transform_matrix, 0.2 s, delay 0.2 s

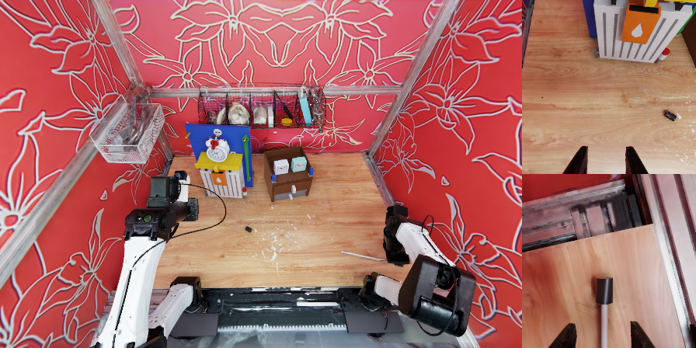R 128 -441 58, -10 -43 -90, -97 24 -1, 44. L 230 301 270, 65 0 -76, 0 -100 1, 29. Camera -153 63 862, 66 0 -75, -1 -100 -1
right matrix: -0.216 -0.971 -0.100 0.128 -0.871 0.238 -0.429 -0.441 0.441 -0.006 -0.898 0.058; gripper: 0.044
left matrix: 0.763 0.000 0.647 0.230 0.004 -1.000 -0.005 0.301 0.647 0.006 -0.763 0.270; gripper: 0.029

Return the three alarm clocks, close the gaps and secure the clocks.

right matrix: -0.212 -0.973 -0.088 0.132 -0.871 0.229 -0.435 -0.452 0.444 -0.016 -0.896 0.042
left matrix: 0.763 -0.001 0.646 0.230 0.003 -1.000 -0.005 0.301 0.646 0.006 -0.763 0.269; gripper: 0.030
